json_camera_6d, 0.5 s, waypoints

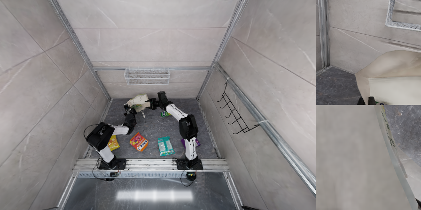R -106 -6 874, -90 5 42, 6 100 1, 43. L -271 14 879, -36 -75 55, 92 -36 12, 3. Camera 906, 0 -64 -77
{"right": {"position": [-0.106, -0.006, 0.874], "rotation": [0.422, -0.041, 0.906, 0.064, 0.998, 0.015], "gripper": 0.043}, "left": {"position": [-0.271, 0.014, 0.879], "rotation": [-0.109, -0.553, -0.826, 0.925, -0.362, 0.120], "gripper": 0.003}}

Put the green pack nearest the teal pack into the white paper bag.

{"right": {"position": [-0.068, -0.003, 0.835], "rotation": [0.411, -0.049, 0.910, 0.069, 0.997, 0.022], "gripper": 0.044}, "left": {"position": [-0.268, 0.012, 0.877], "rotation": [-0.120, -0.543, -0.831, 0.927, -0.360, 0.102], "gripper": 0.000}}
